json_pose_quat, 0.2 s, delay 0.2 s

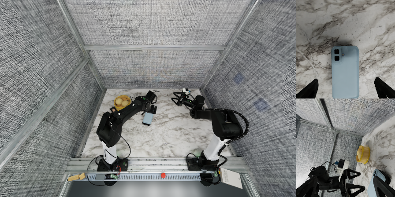R 444 -148 213, 50 87 5, 22 -6 -97, 93. L 377 55 114, 37 -15 -92, -26 -96 6, 93. Camera -60 64 795, 64 0 -77, -1 -100 0
{"right": {"position": [0.444, -0.148, 0.213], "rotation": [0.676, -0.680, 0.102, -0.264], "gripper": 0.093}, "left": {"position": [0.377, 0.055, 0.114], "rotation": [0.054, 0.972, -0.122, 0.195], "gripper": 0.093}}

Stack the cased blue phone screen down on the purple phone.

{"right": {"position": [0.444, -0.148, 0.212], "gripper": 0.094}, "left": {"position": [0.373, 0.053, 0.115], "rotation": [0.057, 0.972, -0.121, 0.196], "gripper": 0.094}}
